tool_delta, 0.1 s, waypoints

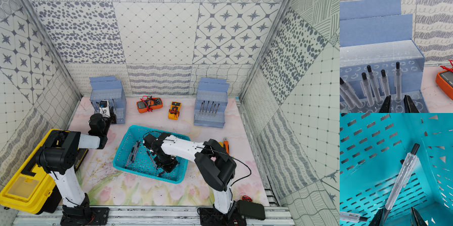R -9 844 322, 9 99 -4, 76 -10 -64, 32. L -340 746 635, -1 13 99, 100 6 0, 18. Camera 888, 0 78 63, 100 -1 0

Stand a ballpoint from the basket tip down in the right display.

R503495509500500499501 L500500500500500500499
